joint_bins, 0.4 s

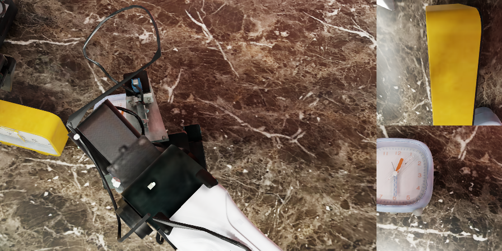R joints 60 114 94 -47 17 32, 275 81 122, 45 19 -87, 41 -91 1, 95. L joints 1 89 77 -79 0 -89, 264 309 154, -1 0 -100, 100 0 -1, 71. Camera 124 -13 754, 30 8 -95, 25 -97 0

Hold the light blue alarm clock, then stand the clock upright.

134 139 141 126 132 132 255 128 128 128 128 128 128 190
